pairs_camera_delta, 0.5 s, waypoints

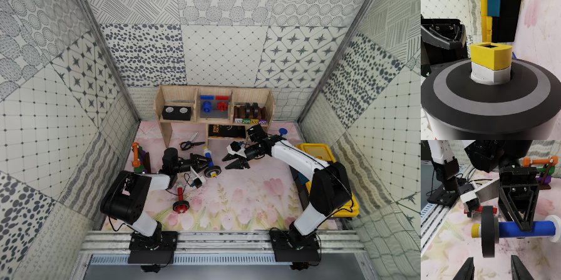R 73 106 767, -88 43 19, -23 -75 62, 38. L -6 105 814, 97 -12 23, -11 64 77, 24. Camera 881, 1 -62 -78

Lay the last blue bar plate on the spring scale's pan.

R: position x=+0 y=+1 z=-6 rotation rx=-0.2 ry=-0.2 rz=-0.7 | L: position x=+0 y=+0 z=+0 grip=-24
